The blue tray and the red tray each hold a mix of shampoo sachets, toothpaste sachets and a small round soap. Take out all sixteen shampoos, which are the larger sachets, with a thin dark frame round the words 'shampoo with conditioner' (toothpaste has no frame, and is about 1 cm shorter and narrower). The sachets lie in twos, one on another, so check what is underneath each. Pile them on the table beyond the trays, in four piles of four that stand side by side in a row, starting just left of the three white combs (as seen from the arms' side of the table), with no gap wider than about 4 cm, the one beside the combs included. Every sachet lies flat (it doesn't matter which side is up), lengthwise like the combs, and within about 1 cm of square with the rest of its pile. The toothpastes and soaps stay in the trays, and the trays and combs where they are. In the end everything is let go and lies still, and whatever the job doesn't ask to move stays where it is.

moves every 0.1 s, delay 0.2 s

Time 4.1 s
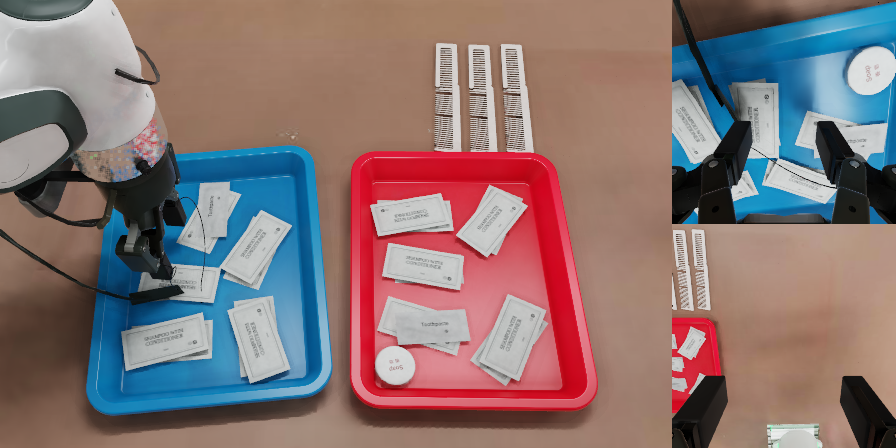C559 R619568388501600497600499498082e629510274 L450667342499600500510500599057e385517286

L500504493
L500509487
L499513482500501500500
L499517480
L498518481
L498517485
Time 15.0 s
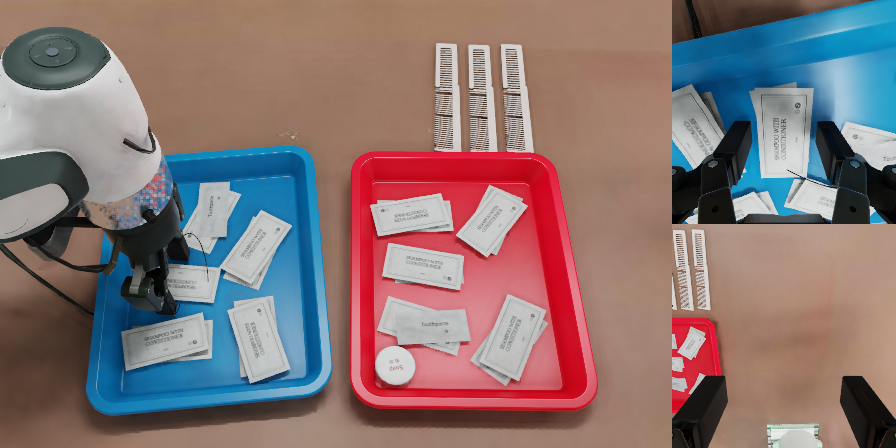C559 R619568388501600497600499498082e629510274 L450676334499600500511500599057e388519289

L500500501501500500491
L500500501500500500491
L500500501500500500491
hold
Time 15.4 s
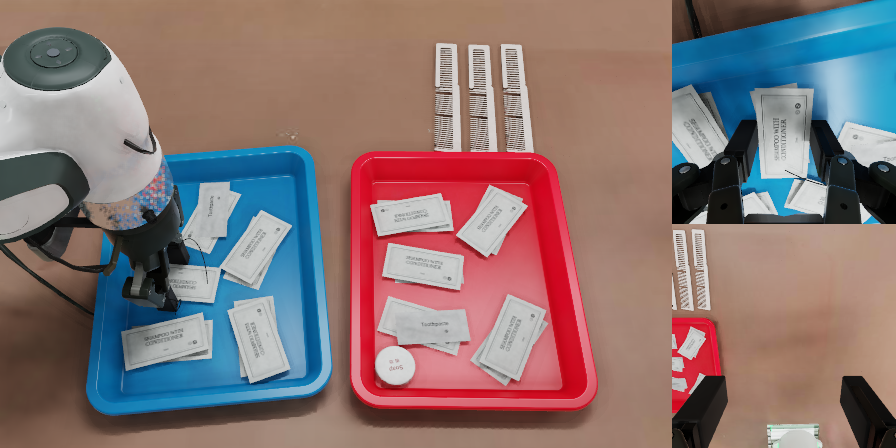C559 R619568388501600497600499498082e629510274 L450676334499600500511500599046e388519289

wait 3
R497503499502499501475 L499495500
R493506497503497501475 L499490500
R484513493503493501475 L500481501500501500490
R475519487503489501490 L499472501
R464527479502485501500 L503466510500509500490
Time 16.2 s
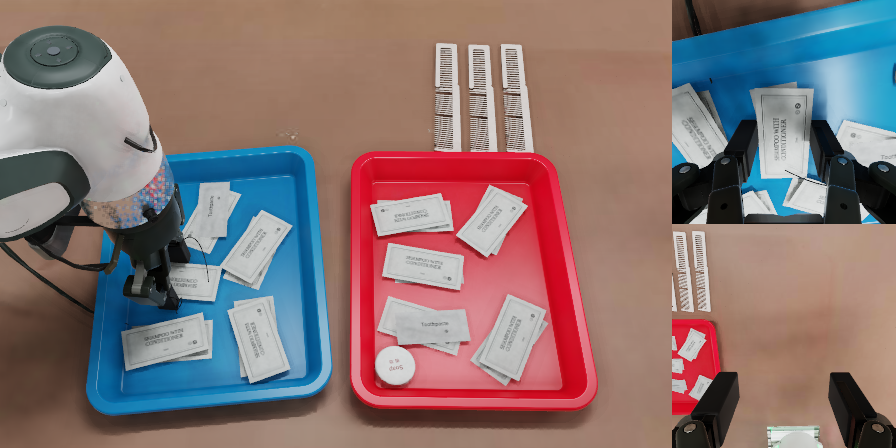C559 R618569389500600497600500499062e629510273 L450675335499600500511500599046e388519289

R457533474502482501500 L506463520500516501490
R450540469502478501500 L513470535500526501490
R446545467502476502500 L521479547499533501490
R442550464501473502500 L530488559498541500490
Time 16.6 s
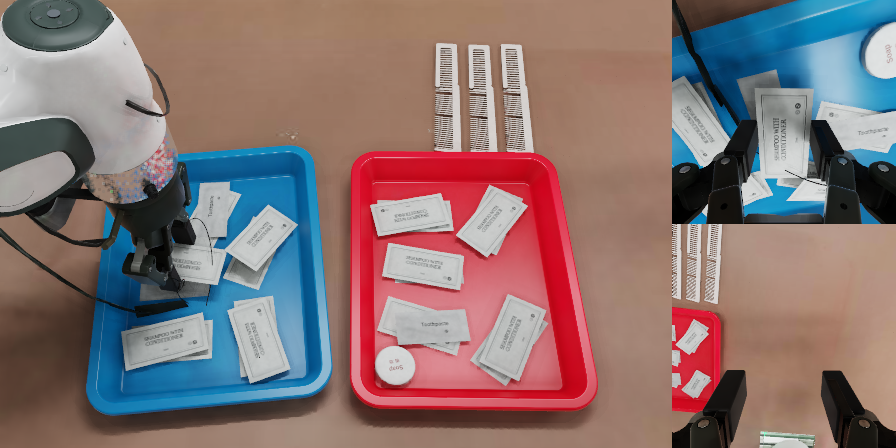C559 R608578386501600498599499513057e627509270 L452668339499600501521499598046e387518287

R439554462501472502500 L537498567498547500490
R436558461501470502500 L543506575497551500490
R433560460501470502500 L547510580496554499490
R432562460501469502500 L549511581495554499490
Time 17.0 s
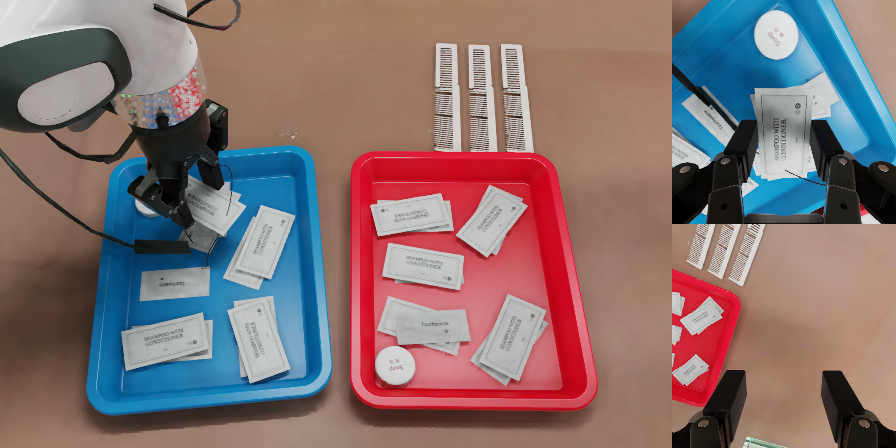C559 R589594377501600498592500539057e625509266 L459662357498600504558498581046e387522294

R431563461501468502500 L550509582496553499490
R431565464501468502500 L548509576496549499490
R432567467500469502500 L546509571497546499490
R434568471500470501500 L541513557497539499490
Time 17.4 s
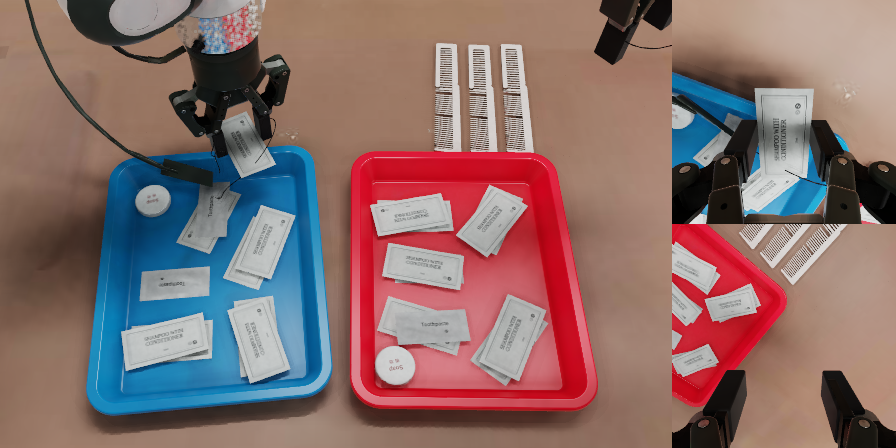C559 R568613365501600499575500566057e622509266 L470664381499600503592500538046e391538310

R437568474500470500500 L537517547498533499490
R441565478501472500500 L528516530498522499490
R444563480501473500500 L520514518498514499490
R450559483501476500500 L513507509498508499490
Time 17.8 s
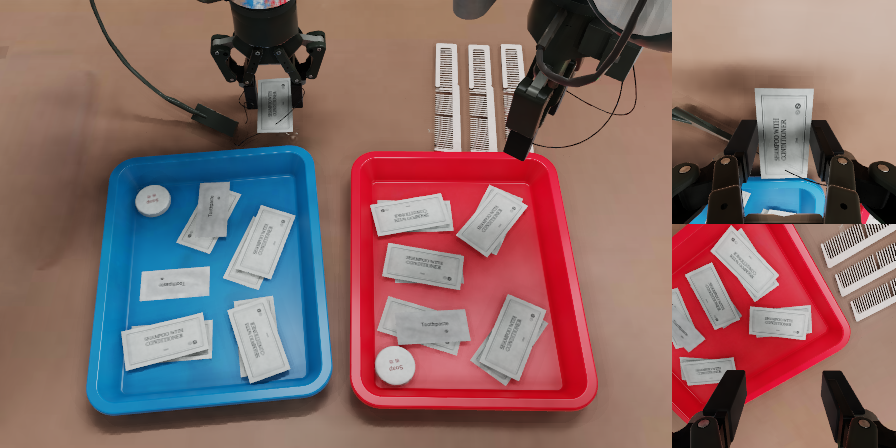C559 R548633355500600499553501585057e616511273 L479668398499600502600501501046e398555320

R454555485500478500500 L509500504499505499490
R460548490500482501500 L506495501499504499490
R465543494500485501500 L505493499499504499490
R475536500500489501500 L505493498499504500490
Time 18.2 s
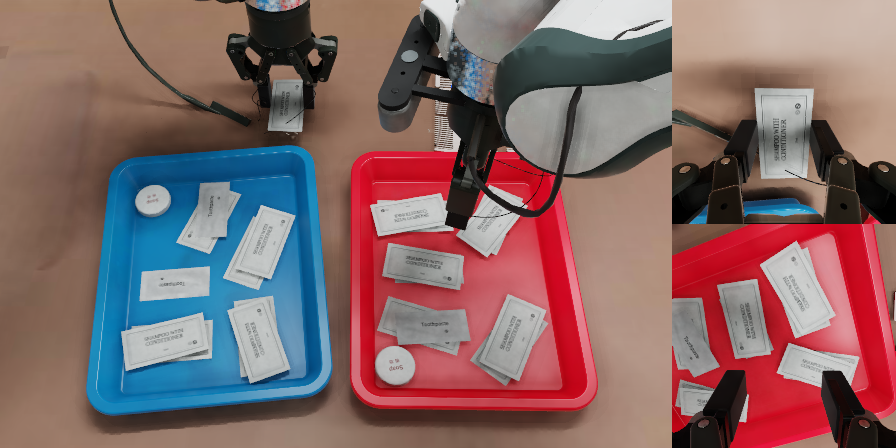C559 R533652347501600499532501595057e609517283 L482672402500600501600500495046e401564322

R482530503501492501500 L505494497499504500490
R489522506501495501500 L505495498
R493515507501496500500 L504497498
R495507507
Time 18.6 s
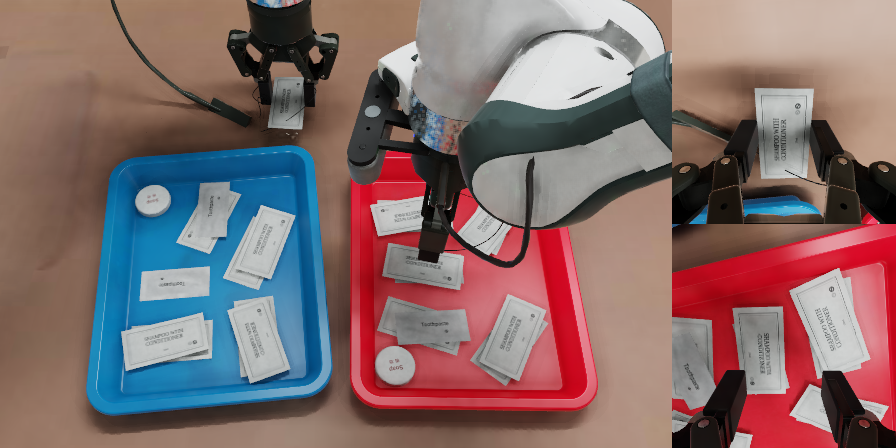C559 R527662344501600498523502597057e604522290 L483671402500600501600500493046e401564322

R495502508
R495500507
R496499506
R496500506
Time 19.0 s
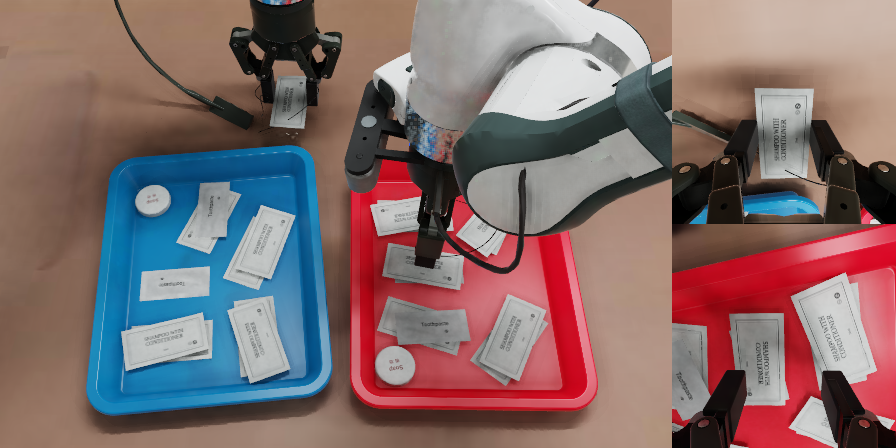C559 R527666345500600498522502598057e603524293 L484670401500600501600500491046e401564322

R497500506
R497500505
R498501503
R499501501
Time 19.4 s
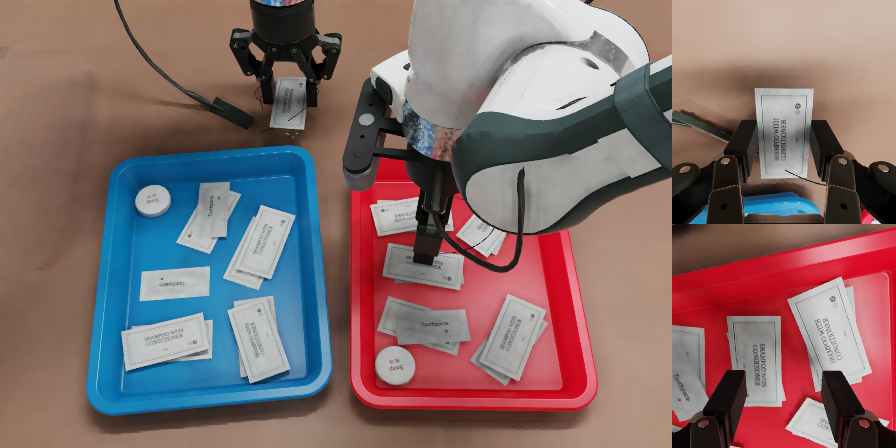C559 R526666346500600499521501598057e602524293 L484670401500600501600500491046e401564322

R499501501
R500501500
hold
hold
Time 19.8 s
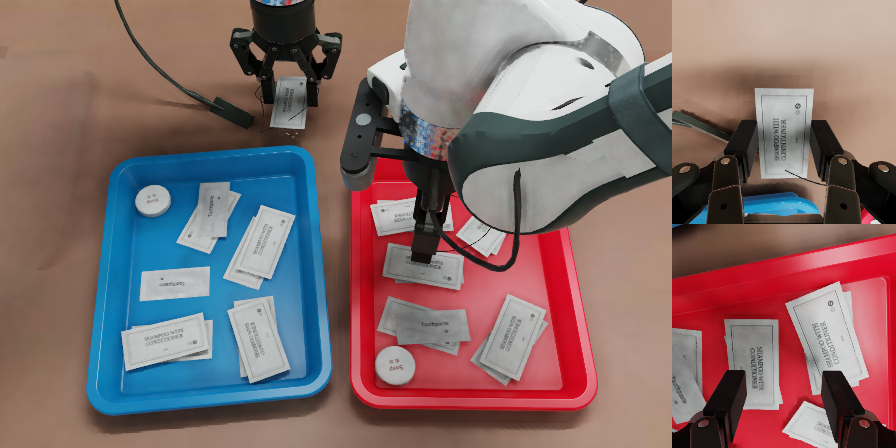C559 R525666346501600499520501598057e602525293 L484670401500600501600500491046e401564322

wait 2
R500501496 L500502500
R500504492 L500504500
R500508487 L500507500
R501513482 L500510500
R502516481 L501512501
R503517481 L502512502
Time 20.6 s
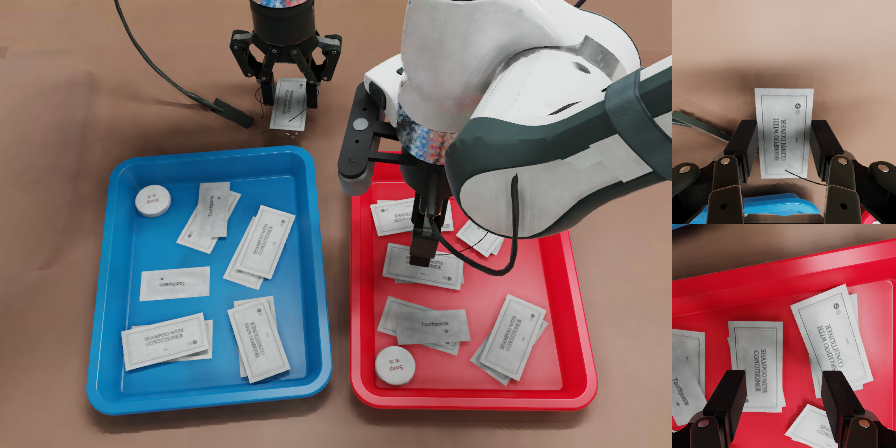C559 R525667345501600499519501598057e601525293 L484671401500600500600500491046e402565322

R503516485501503500500 L502511503
R503514488501504501500 L503509503
R503510491501504501500 L503507503
R504508493501504500500 L503505503
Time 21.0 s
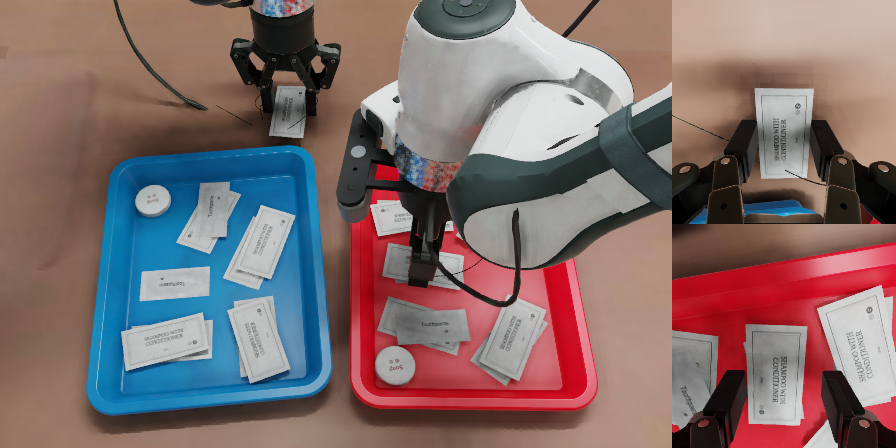C559 R524672341501600499517501599057e600526294 L483674401499600499600501491046e402566322

R504506495501503500500 L503503504
R504504496501503500500 L503502504
R503503496501503501500 L503502504
R503503496501504501500 L503502503
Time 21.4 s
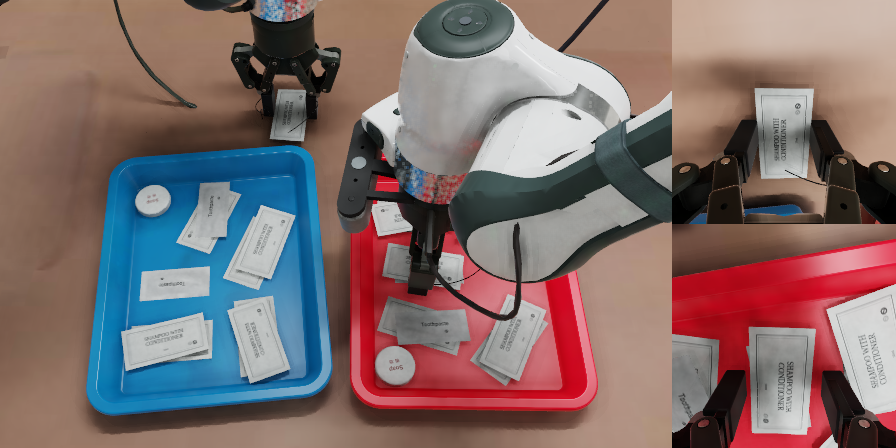C559 R525674340501600499517501598057e599527295 L483676401500600499600500491046e402567322

R503503496501504500500 L503502503
R503503495500503500500 L502501502
R503503495500503500500 L500501502
R503503495500503500500 L499500502
